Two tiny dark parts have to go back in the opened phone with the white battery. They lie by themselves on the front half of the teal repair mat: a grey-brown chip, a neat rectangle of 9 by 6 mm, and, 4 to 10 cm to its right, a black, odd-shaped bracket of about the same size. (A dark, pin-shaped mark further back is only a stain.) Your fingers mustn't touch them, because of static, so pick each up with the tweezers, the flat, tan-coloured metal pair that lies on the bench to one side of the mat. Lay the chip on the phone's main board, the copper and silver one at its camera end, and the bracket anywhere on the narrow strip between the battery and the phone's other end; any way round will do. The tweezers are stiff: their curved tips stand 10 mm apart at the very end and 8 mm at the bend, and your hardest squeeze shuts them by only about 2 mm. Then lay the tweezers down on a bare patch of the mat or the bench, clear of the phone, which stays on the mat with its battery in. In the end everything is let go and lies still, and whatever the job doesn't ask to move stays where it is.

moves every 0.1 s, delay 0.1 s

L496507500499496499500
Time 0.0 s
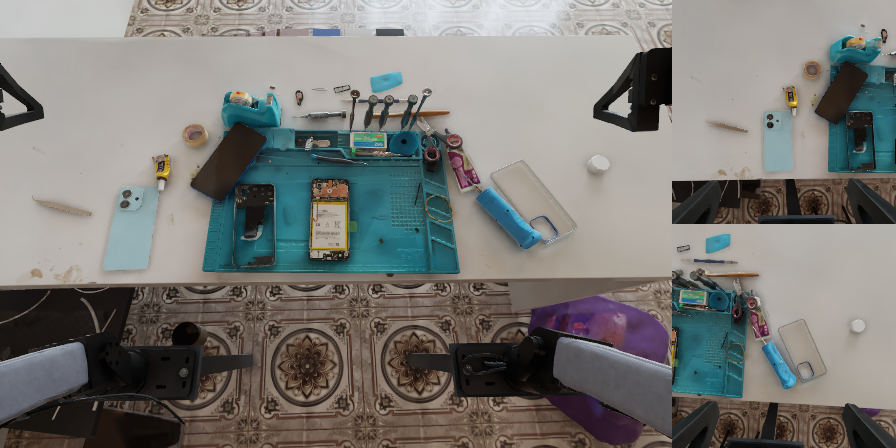C570 R587576308498589545600500503092 L412578307502590544600497501092

L493513500497491498500
L488523501495484496489
L483528502495478496489
L478532503494475495487
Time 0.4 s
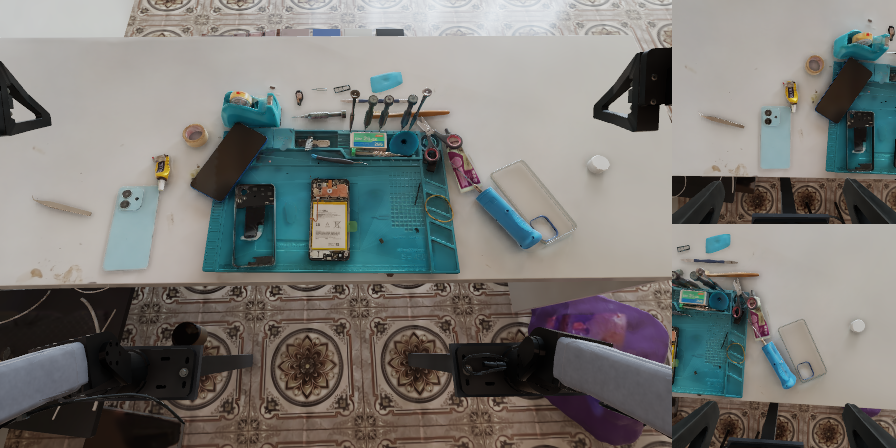C570 R587576308498589545600500503092 L411582307503591541600495506087

L477532503494473495493
L476531504494472496490
L477533504494472496493
L477533504494472496489
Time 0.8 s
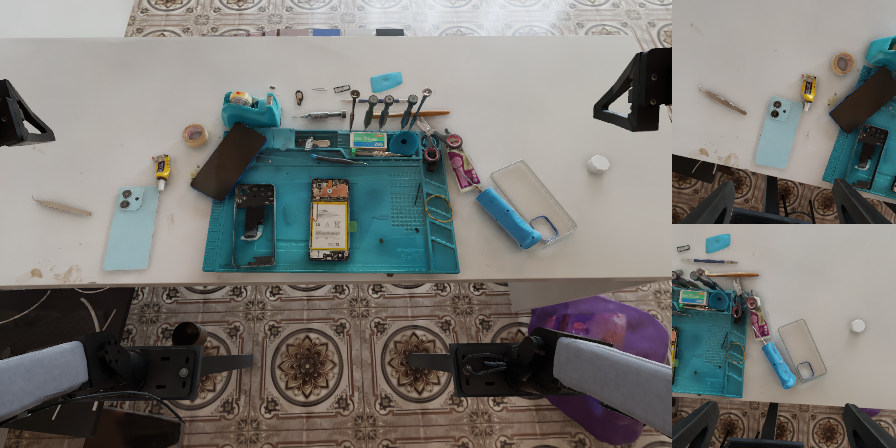C570 R587576308498589545600500503092 L405594307498595532594491533070

L476534503494472496493
L476533503494471496490
L477534503493471496493
L477534502493472496489
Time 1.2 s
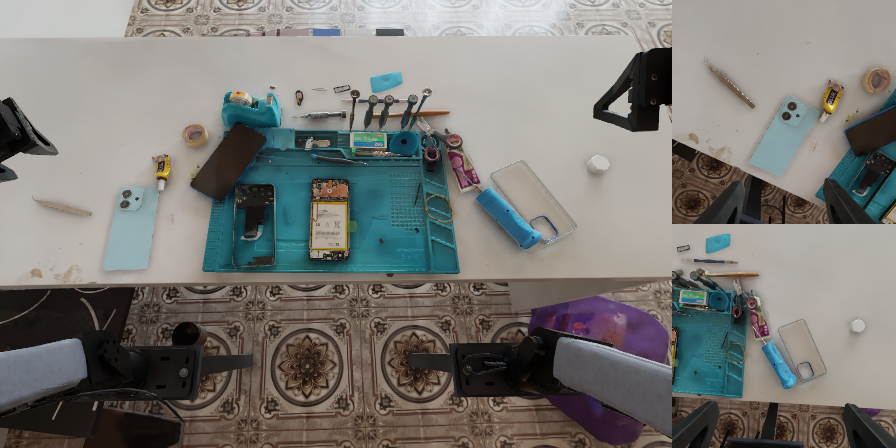C570 R587576308498589545600500503092 L399605308496597523582490557057

L477535501492472496492
L477535500492472496489
L478535499492472496493
L479535498492472495490
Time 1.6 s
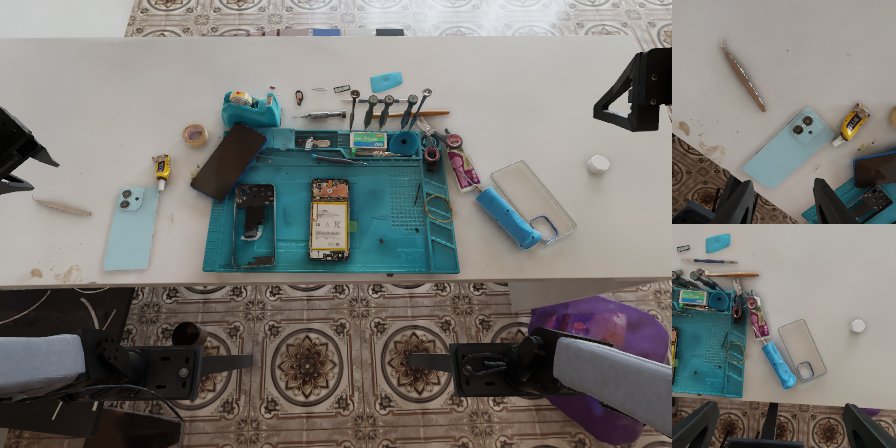C570 R587576308498589545600500503092 L393616309496599514564491576043

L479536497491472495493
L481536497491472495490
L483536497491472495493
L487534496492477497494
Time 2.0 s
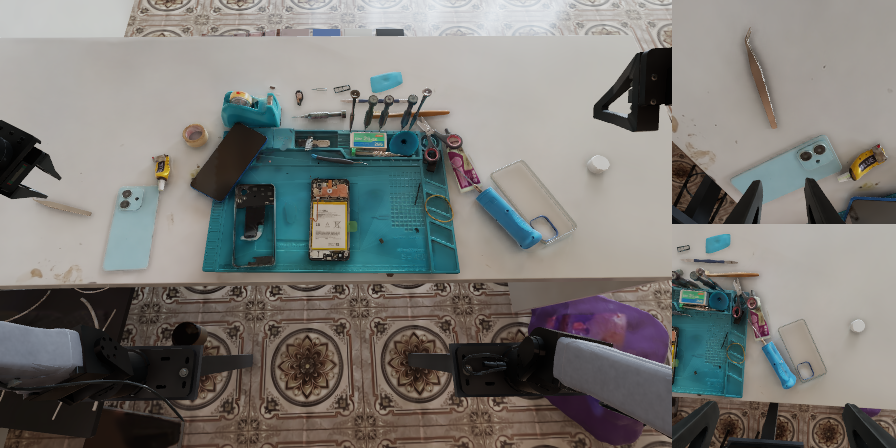C570 R587576308498589545600500503092 L387626310499600507545494589032

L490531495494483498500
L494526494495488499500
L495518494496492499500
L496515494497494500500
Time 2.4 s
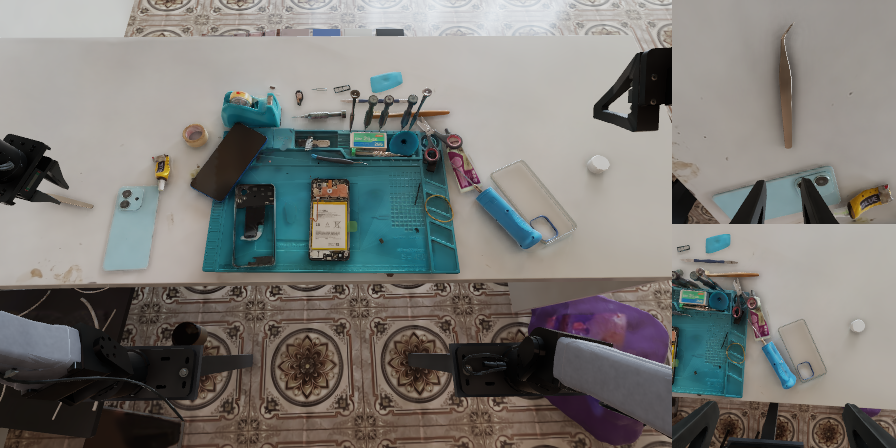C570 R587576308498589545600500503092 L384635311501600503528497596027

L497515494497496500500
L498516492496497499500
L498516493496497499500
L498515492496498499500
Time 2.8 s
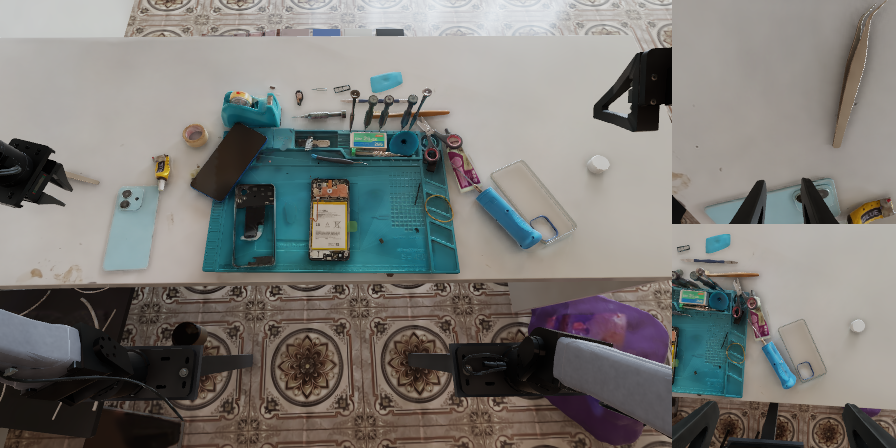C570 R587576308498589545600500503092 L383639311500600503525497597027

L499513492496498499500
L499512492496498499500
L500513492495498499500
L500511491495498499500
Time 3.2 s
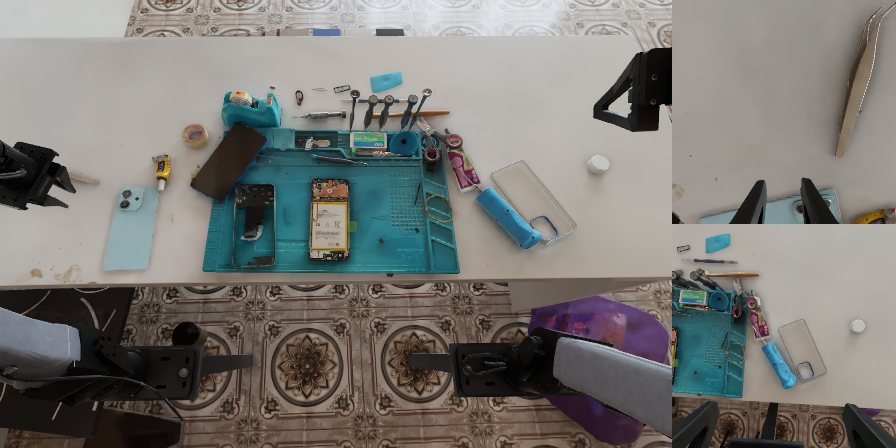C570 R587576308498589545600500503092 L383641311500600504525496597027

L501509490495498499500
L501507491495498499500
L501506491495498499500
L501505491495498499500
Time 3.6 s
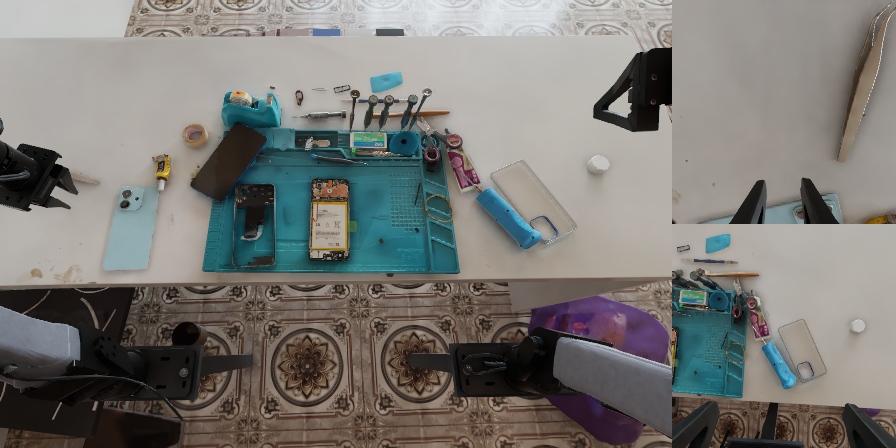C570 R587576308498589545600500503092 L383642311500600503525497597027

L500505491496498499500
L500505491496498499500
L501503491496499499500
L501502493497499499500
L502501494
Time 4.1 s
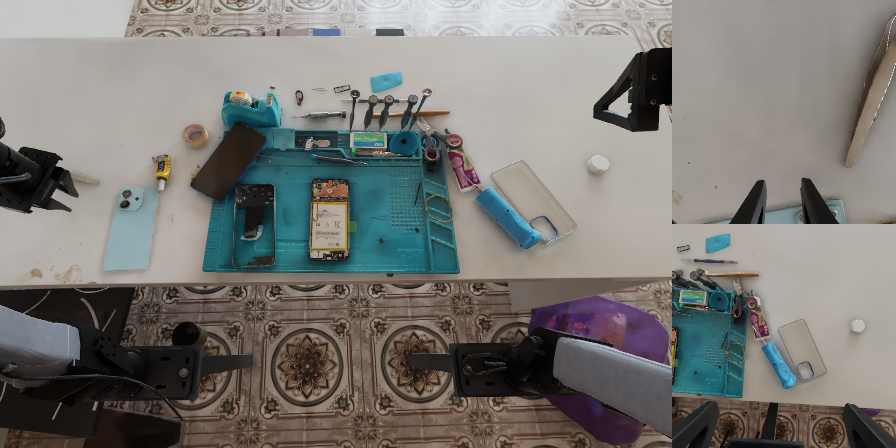C570 R587576308498589545600500503092 L382644311500600502524498597027

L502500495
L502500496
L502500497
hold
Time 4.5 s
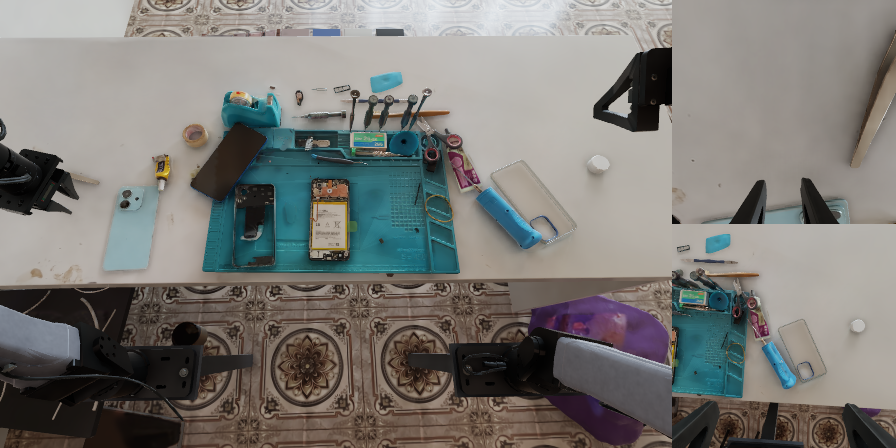C570 R587576308498589545600500503092 L383644310501600500523500597027

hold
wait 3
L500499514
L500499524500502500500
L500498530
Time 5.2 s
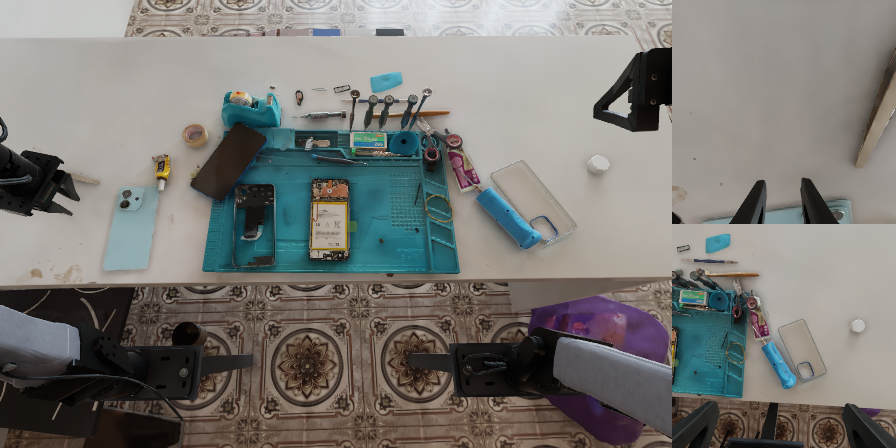C570 R587576308498589545600500503092 L383644309502600499523501597027

L500494534503502502500
L502492531503502502500
L501492527502502501500
L501494523
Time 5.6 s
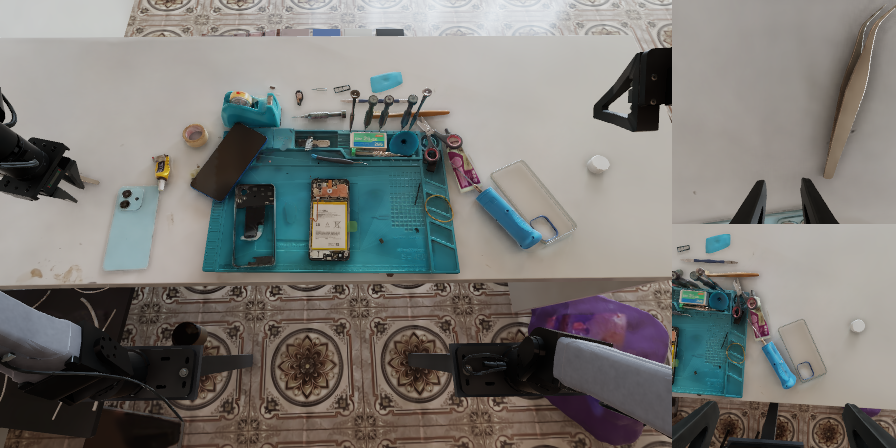C570 R587576308498589545600500503092 L383645317502600498524501597027

L501495519
L503494518
L503494518502502501500
L502494519502503501500
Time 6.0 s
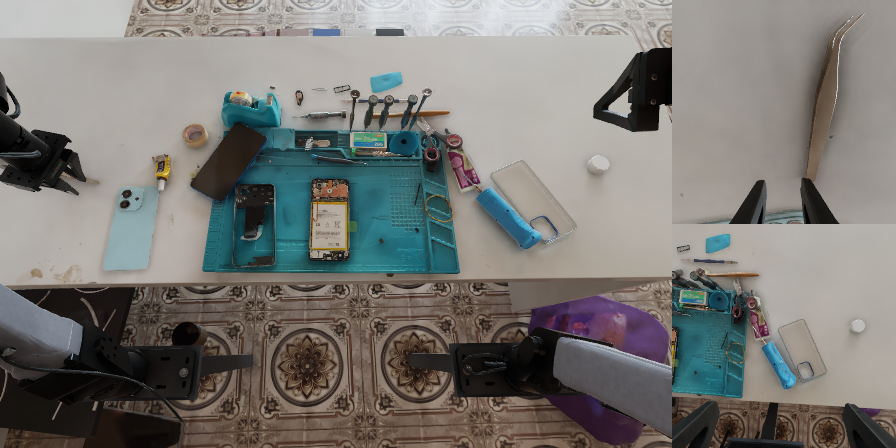C570 R587576308498589545600500503092 L382645320502600497524502597027

L502494518502503501500
L501495517502502501500
L502495514502502501500
L502495512502502501500
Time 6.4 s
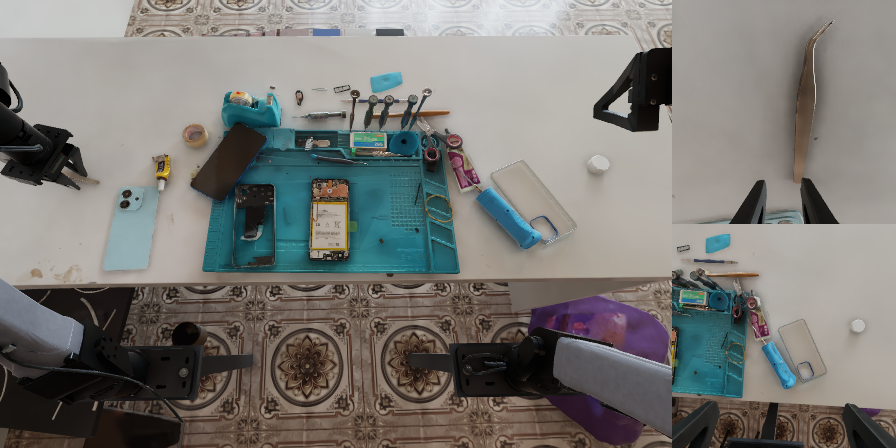C570 R587576308498589545600500503092 L382645322502600497524502597027

L502494511502502501500
L502494511503502502500
L502494511503502502500
L502495512503502502500
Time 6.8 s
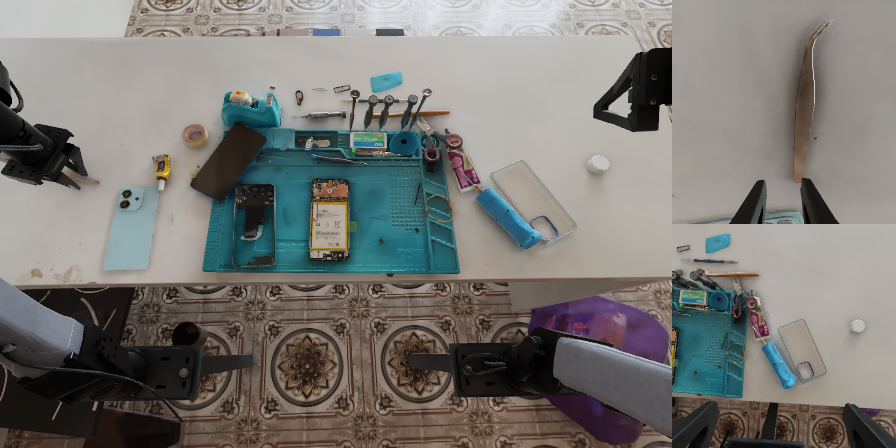C570 R587576308498589545600500503092 L383645322502600497525502597027

L500495511503501501500
L499496508
L498499503
hold
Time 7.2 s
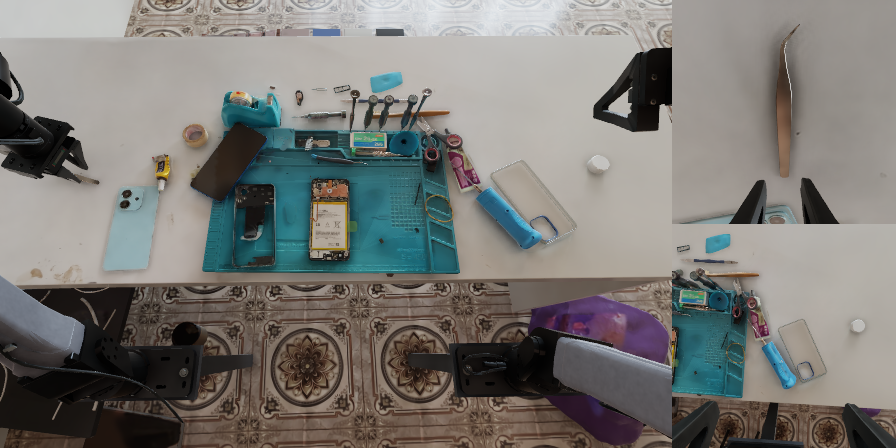C570 R587576308498589545600500503092 L383643325501600499526500597027

hold
L500505500
L500508500
L500511500
L500513500
L500513500
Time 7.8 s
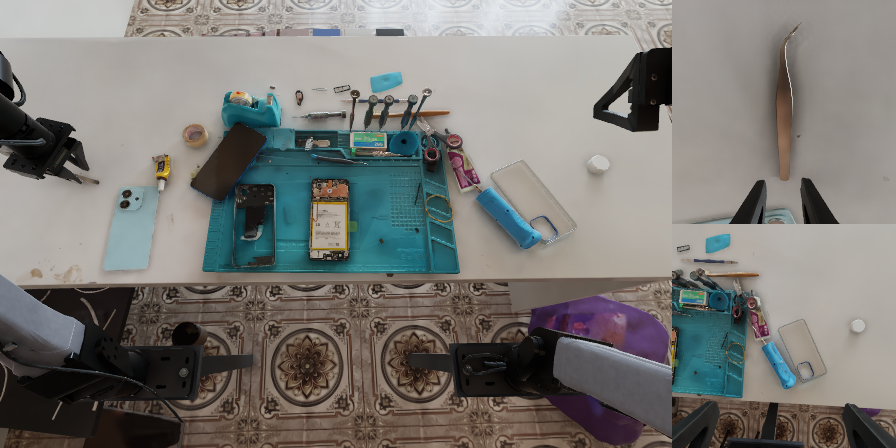C570 R587576308498589545600500503092 L383644325501600499526501597027

L501514498
L501514498
L501513498
L500512499
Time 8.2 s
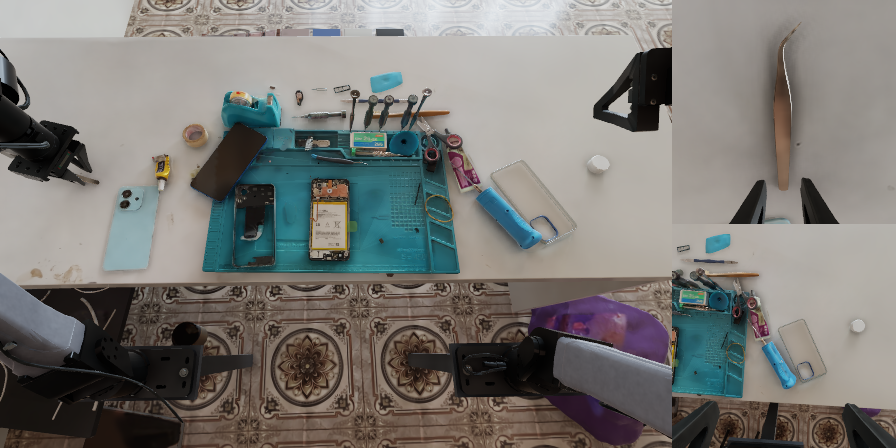C570 R587576308498589545600500503092 L383647325501600499526500597027

L501511498
L501511498
L501510497
L501510498
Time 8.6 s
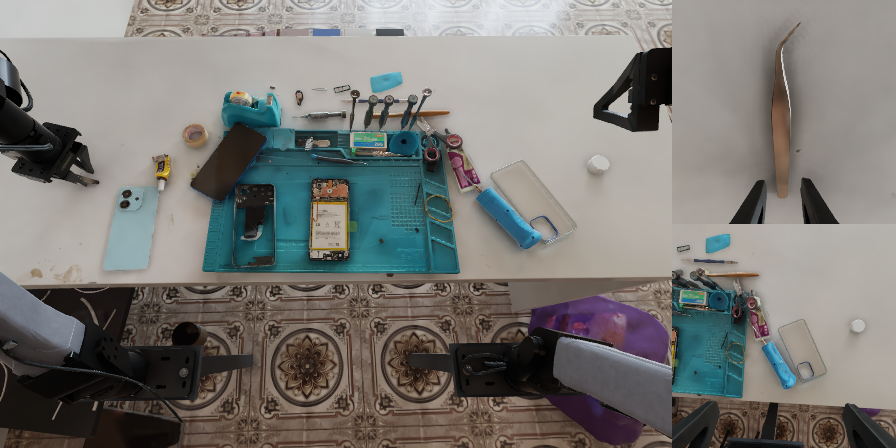C570 R587576308498589545600500503092 L383648326501600499526500597027

L501509497
L501509497
L501508497
L501507497
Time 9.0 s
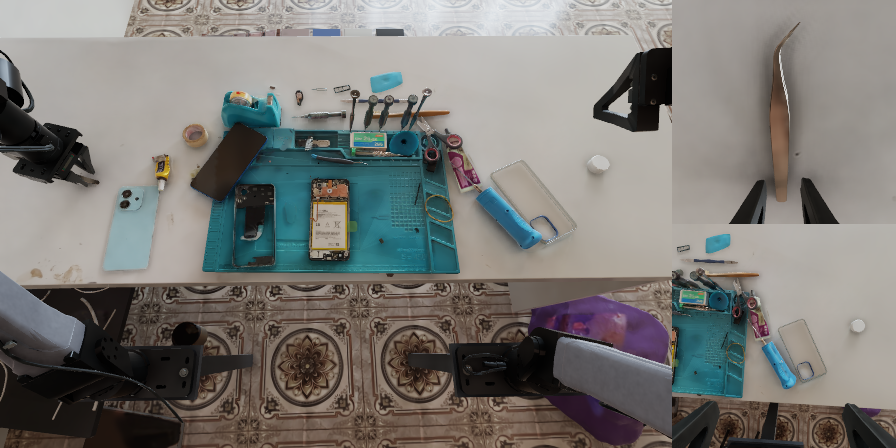C570 R587576308498589545600500503092 L383649326501600500526500597027

L501507497
L501507497
L501506497
L501504499
L501504499
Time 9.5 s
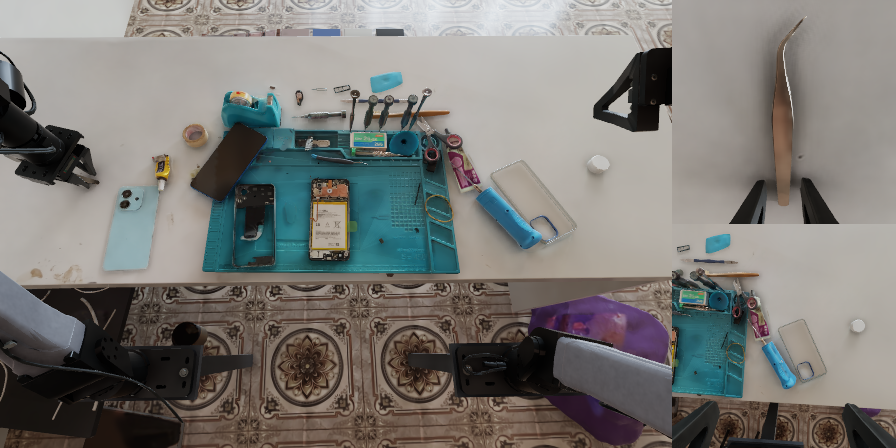C570 R587576308498589545600500503092 L383649325501600499526500597027

L501504498
L501504498
L501504498
L501504498
L501504498
L501504498
L501504498
L501504498
L501502498500500500495
L501501498500500500495
L501501498500500500490
L500501497499500500490
L501501496499500500490
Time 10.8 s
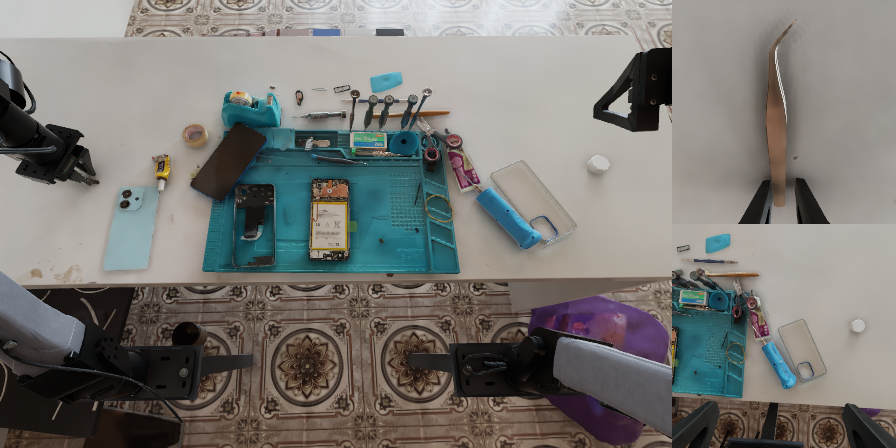C570 R587576308498589545600500503092 L383650326501600501526499597019

L501501494498500500493
L501501494498500500494
L501501494497500500495
L501501493497500500495
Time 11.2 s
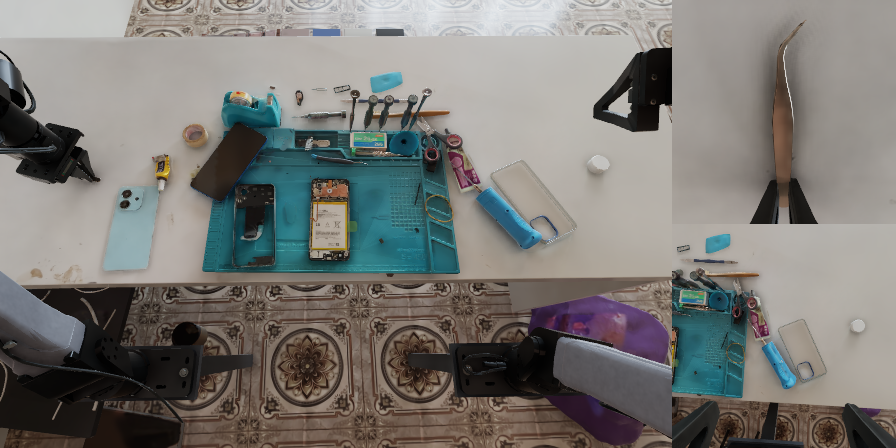C570 R587576308498589545600500503092 L383650327501600502526498597009

L501501493497500500495
R491504499499499501500 L501490493497500500505
R481508498498498503500 L502480493
R469514497497498505495 L510468491499502499500
R462515496497498506495 L518456493502503497500
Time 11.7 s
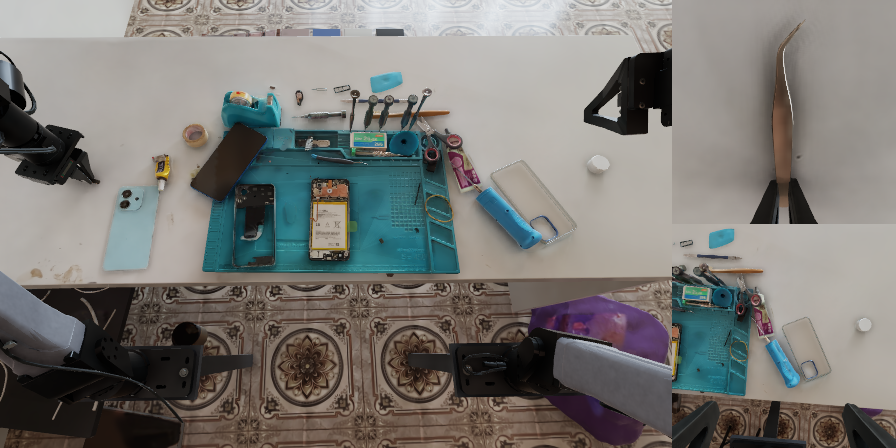C570 R584579308496590543600502505091 L383649325501600498526501597009

R470509496499500505491 L518454499506504497500
R474505497501501505490 L529459501510507495500
R474505498501501505490 L539469499512510491500
R471507497500500506495 L546476496513512489500
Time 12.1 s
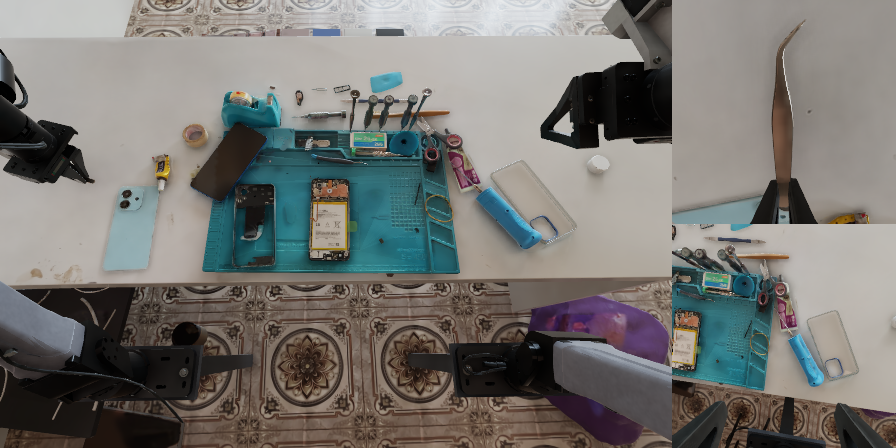C570 R573584306489592537599508509079 L388642321503600498528501596009

R470508497500500506492 L549478500515513488500
R471508498500501506493 L548478505518513488500
R469508498500501506500 L549478509520514488500
R479503499502501505500 L535479514518511491500
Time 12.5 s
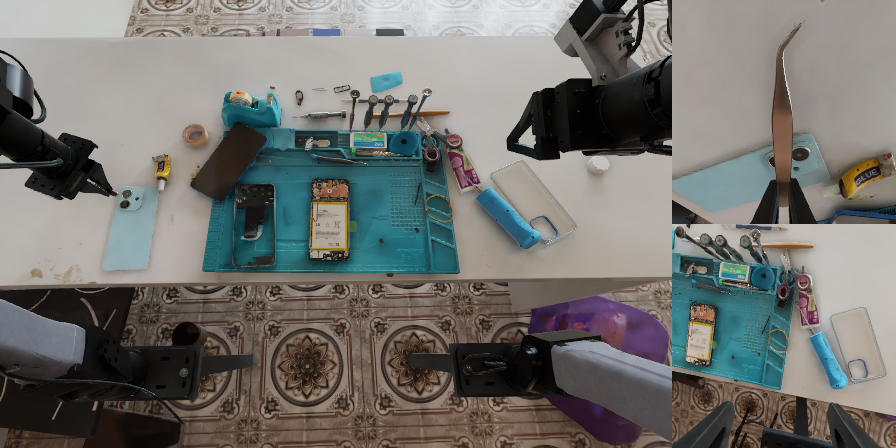C570 R565588305485593534599512512070 L400640314512599500536496593009

R478503499501501505495 L535479515519511491500
R476504499501501506495 L538480514520511490500
R469507498500499507495 L547480508520513488500
R477505498500500506500 L536478513518511490500
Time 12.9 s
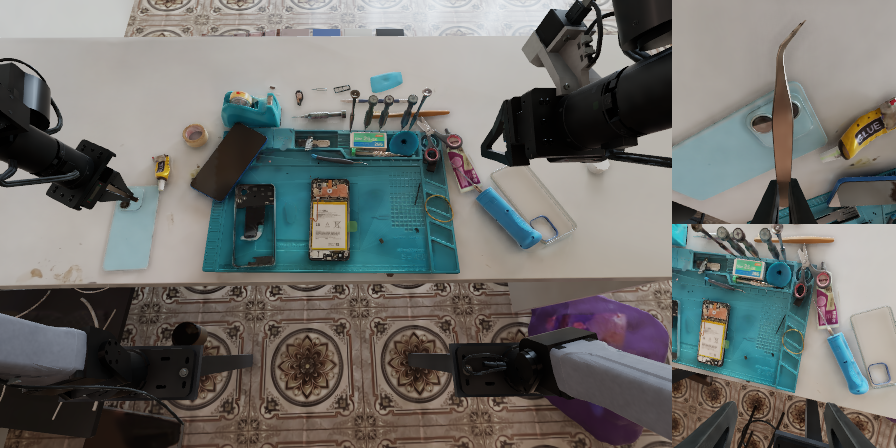C570 R556592305481593532598516513065 L413639311521598506544485589009

R476504499500500506492 L536477515519511490500
R473505499500500507493 L540479514520511489500
R467510498498499508500 L549479508520513487500
R475507499498500506500 L538478512518510489500
